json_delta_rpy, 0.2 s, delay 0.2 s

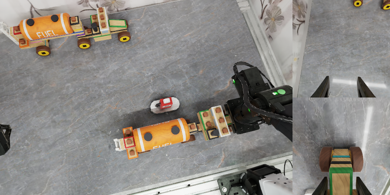R 210 -292 77, 0 0 -100, -100 -1 0, 46. L 297 359 235, 50 5 -87, 10 -100 0, 46. Camera 162 7 759, 26 -6 -96, -22 -98 0

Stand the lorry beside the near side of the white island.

{"right": {"rotation": {"roll": 0.0, "pitch": -0.1, "yaw": 0.3}, "grip": 0.45}}
